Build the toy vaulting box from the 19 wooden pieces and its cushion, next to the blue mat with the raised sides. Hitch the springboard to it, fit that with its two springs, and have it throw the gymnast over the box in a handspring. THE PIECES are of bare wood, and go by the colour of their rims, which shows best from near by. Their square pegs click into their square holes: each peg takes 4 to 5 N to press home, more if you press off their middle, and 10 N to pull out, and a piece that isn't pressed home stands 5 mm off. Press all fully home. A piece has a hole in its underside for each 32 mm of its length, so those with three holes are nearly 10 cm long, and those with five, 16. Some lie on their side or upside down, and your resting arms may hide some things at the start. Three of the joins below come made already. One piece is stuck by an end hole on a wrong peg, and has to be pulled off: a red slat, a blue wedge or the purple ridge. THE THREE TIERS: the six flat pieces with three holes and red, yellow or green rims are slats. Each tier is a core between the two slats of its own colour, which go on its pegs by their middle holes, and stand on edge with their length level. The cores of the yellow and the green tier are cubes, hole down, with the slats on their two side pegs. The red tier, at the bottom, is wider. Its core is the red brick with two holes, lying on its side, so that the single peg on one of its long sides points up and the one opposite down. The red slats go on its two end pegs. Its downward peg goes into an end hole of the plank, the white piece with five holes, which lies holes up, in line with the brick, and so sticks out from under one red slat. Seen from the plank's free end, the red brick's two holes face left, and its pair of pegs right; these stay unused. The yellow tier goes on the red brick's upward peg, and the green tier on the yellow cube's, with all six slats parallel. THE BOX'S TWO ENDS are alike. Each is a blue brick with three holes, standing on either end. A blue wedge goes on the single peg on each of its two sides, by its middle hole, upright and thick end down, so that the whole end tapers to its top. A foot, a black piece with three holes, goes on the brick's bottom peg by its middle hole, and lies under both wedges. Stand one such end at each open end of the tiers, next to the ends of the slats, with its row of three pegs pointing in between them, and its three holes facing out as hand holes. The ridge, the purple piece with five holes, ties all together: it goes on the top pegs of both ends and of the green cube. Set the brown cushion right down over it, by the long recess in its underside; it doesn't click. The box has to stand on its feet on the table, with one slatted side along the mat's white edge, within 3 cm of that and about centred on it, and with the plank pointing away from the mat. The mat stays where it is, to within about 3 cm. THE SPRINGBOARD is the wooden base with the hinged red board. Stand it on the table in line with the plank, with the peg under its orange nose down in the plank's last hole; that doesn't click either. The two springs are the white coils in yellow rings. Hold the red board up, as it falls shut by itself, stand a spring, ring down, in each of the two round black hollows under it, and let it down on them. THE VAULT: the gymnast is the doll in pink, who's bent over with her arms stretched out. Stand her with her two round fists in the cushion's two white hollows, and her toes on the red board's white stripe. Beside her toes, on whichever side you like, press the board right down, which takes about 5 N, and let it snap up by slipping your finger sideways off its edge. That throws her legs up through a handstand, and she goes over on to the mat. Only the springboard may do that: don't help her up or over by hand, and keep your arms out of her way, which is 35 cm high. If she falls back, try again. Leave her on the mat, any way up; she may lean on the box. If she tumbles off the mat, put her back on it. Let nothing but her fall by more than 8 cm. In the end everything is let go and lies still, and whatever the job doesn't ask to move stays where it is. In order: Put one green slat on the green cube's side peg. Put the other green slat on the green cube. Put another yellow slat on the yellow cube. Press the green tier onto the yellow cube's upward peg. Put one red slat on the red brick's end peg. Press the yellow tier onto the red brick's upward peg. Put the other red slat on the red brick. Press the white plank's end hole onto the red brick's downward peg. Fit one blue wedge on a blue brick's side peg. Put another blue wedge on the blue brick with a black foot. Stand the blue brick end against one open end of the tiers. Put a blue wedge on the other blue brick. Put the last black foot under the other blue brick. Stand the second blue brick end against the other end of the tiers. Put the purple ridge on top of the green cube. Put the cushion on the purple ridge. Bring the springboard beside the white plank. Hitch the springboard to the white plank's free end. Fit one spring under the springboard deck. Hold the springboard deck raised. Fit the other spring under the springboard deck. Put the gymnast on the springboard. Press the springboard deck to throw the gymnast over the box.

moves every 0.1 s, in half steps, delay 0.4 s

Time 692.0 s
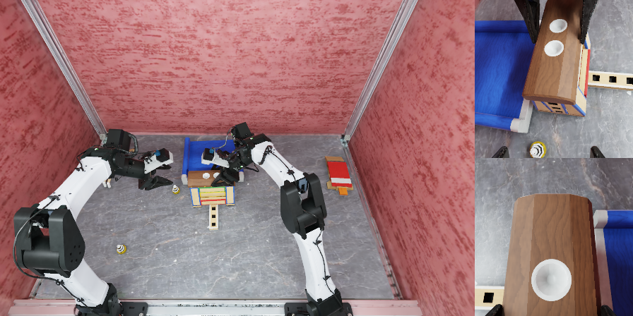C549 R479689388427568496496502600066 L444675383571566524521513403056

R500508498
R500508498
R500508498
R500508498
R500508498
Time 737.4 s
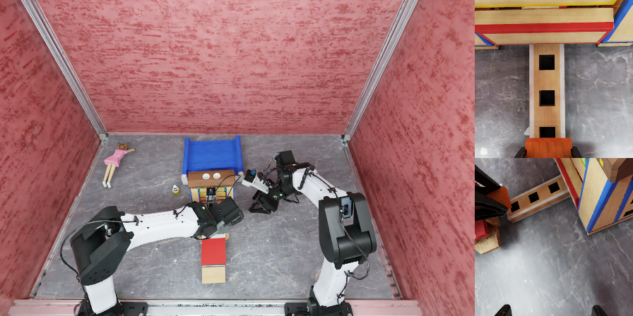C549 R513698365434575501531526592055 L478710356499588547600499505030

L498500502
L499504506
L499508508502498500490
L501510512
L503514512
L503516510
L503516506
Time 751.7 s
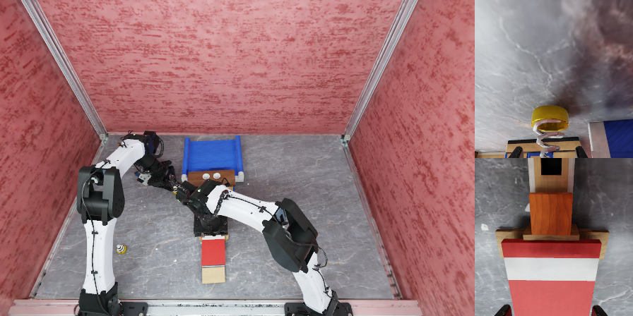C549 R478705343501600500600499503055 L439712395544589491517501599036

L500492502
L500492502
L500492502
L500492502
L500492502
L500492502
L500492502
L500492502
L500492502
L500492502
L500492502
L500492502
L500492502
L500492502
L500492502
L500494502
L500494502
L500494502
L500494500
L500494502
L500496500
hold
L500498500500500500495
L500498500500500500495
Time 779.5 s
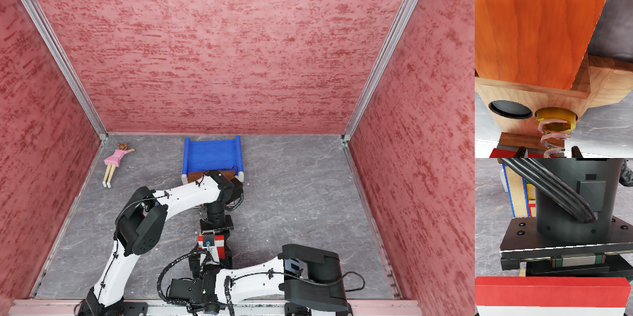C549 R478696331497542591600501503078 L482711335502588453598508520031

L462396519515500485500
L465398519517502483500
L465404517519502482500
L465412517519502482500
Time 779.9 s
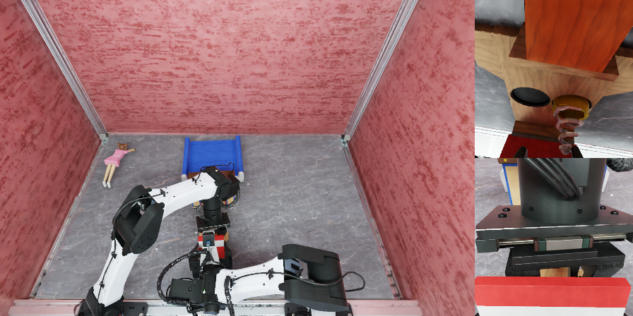C549 R478696331497542591600501503078 L479705337503588452597509522031

L465416517520500480500
L465416515520500480500
L465418513522500480500
L457430516521498482500
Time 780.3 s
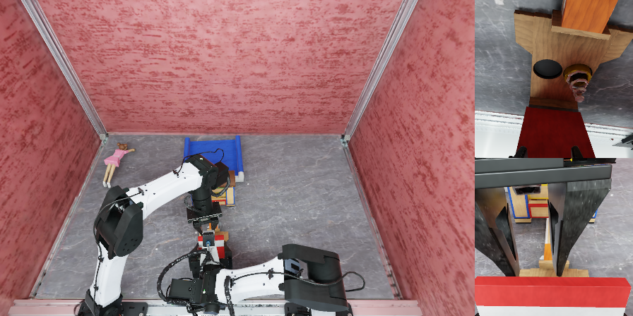C549 R478696331497542591600501503078 L475694340510590458597500524031

L449442516519496484500
L444450521517494487505
L442452523519494486505
L442462523517494489500
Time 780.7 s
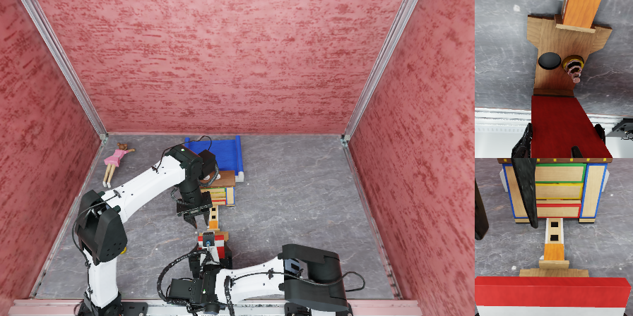C549 R478696331497542591600501503078 L470684343519592467596489526031

L438470521515492491500
L436478522514492495500
L436484524512492495500
L428490522512490497500
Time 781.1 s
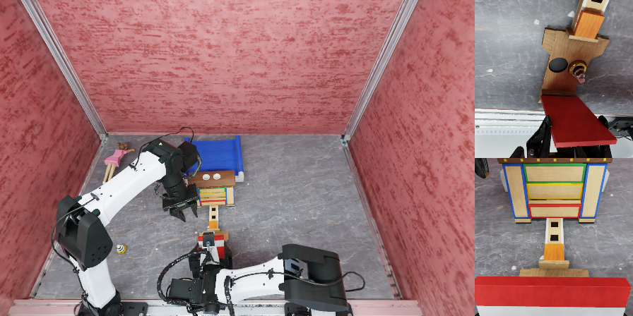C549 R478696331497542591600501503078 L461679346525593473593484532035

L417494519510488501500
L413498519510488501500
L411502516508488503500
L409506510506488505500
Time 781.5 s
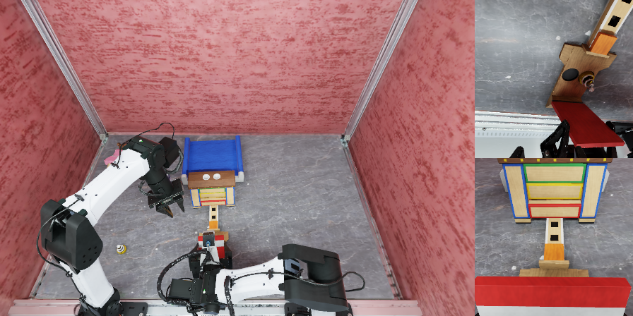C549 R478696331497542591600501503078 L451679350528593475590483540035

L406510508505488508500
L406510502505488508500
L405512494503488508500
L407514490501490510500
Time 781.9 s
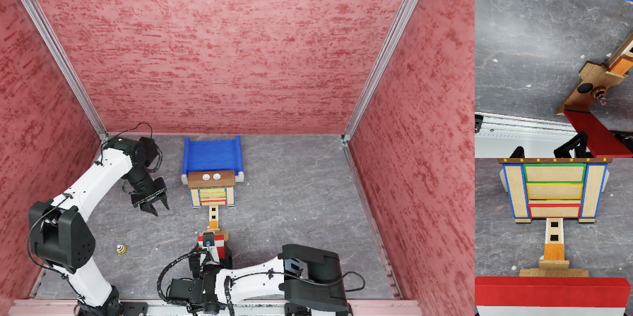C549 R478696331497542591600501503078 L437682352530592476585485551035

L408514484501490508500
L410514478499488508500
L409516472497488508500
L413518467497488506500
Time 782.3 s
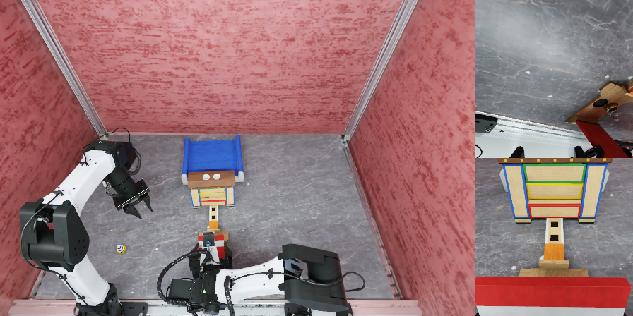C549 R478696331497542591600501503078 L423686351531591474578490561035

L421520465499490506500
L431520466499492506500
L441516473501496506500
L454512480503498506500
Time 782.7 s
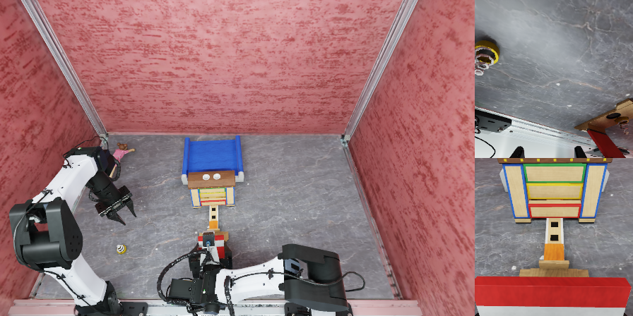C549 R478696331497542591600501503078 L410691348534590472571495571035

L462514481503500506500
L468514483503502506500
L473512484503502506500
L475510488503502506500
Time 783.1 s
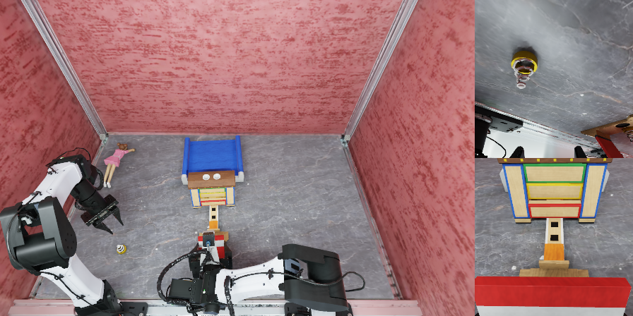C549 R478696331497542591600501503078 L402695343537588471565498576035

L477508490503502506500
L479508492503504506500
L481512492503504506500
L483514491503504506500
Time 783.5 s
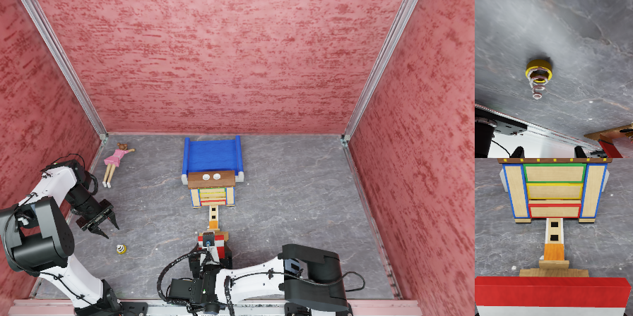C549 R478696331497542591600501503078 L399697341538588471563499578035

L485510491503504506500
L486504495503504506500
L486500497503504506500
L488500495503506506500
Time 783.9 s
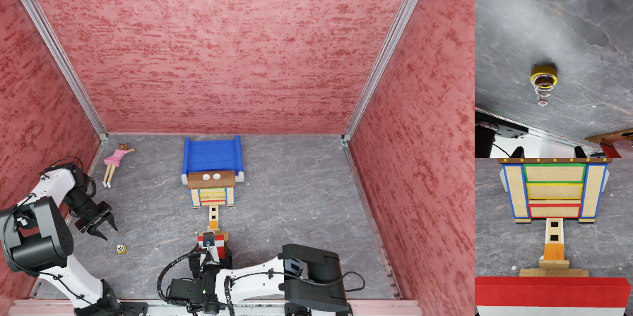C549 R478696331497542591600501503078 L398699340538588471562499578035

L488500495503504506500
L488498495503504506500
L488498495502504504500
L487498493502504504500
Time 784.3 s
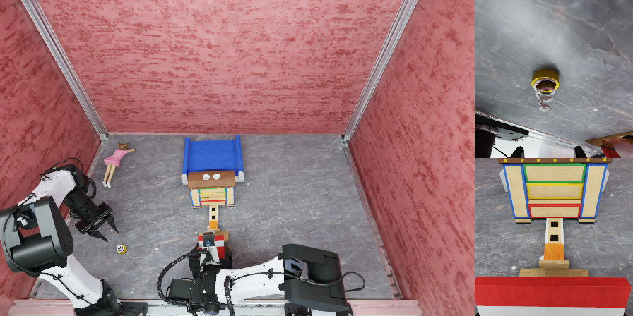C549 R478696331497542591600501503078 L398700340538588472562499578035

L487498493500504504500
L488498495500504504500
L490498495501506506500
L490498495501506506500
L490498495500506504500
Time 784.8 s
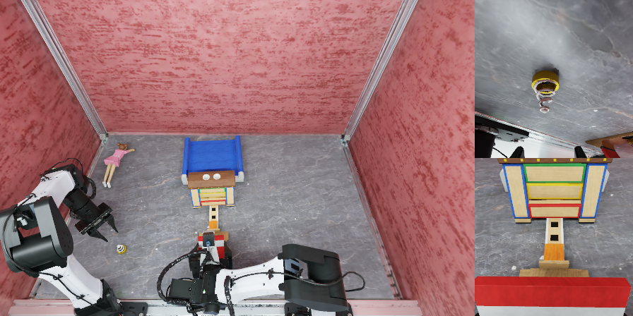C549 R478696331497542591600501503078 L398700340538588472562498579035

L490496495502504504500
L490496495500504504500
L490498495500504504500
L490498495500504504500
L490496495500504504500
L490496495500504504500
L490496495500504504500
L490498495500504504500
L490498495500504504500
L490496495500504504500
L492496495
L492496495
L495504492
L499512490
L501518488
L503520490502504504500
L503522494504504504500
L505524494506504505500
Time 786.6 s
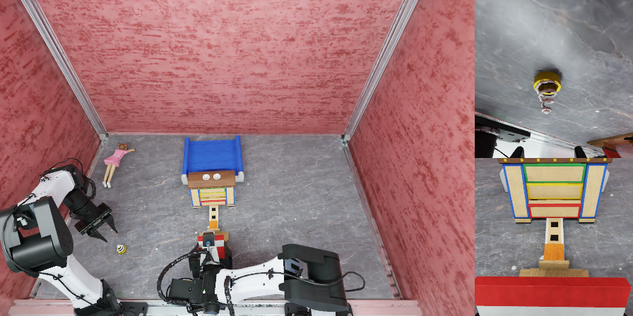C549 R478696331497542591600501503078 L397701339537588471562499578035

L506526496506504505500
L506522497506502505500
L502516502508500505500
L500512502508500505500
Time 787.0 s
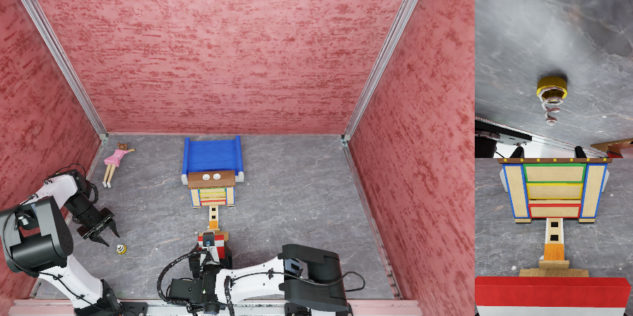C549 R478696331497542591600501503078 L399705337538587470563500578035

L500510502506500505500
L502508502506500505500
L502508502506500503500
L502506502506500503500
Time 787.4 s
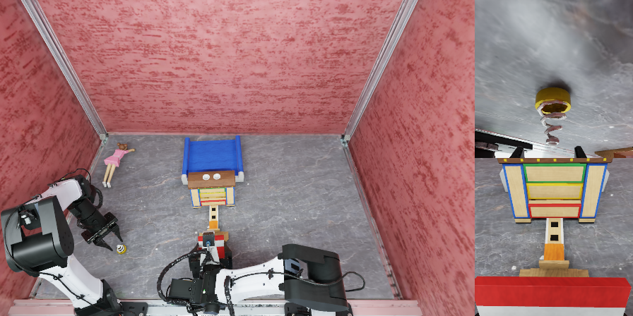C549 R478696331497542591600501503078 L400709335537588469564500577035

L502504502506500503500
L500500504506500503500
L500498504506500503500
L500494504504500504500
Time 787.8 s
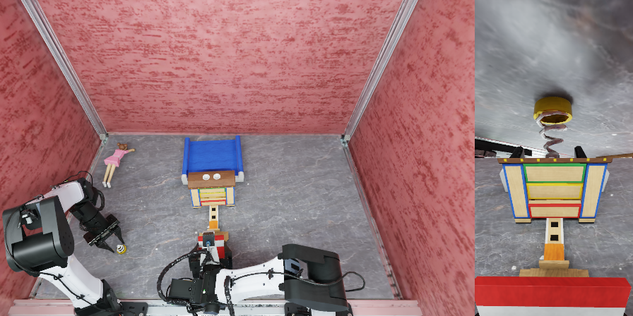C549 R478696331497542591600501503078 L401712335537588470564500577035

L500494502
L500494502
L500494502
L498494502
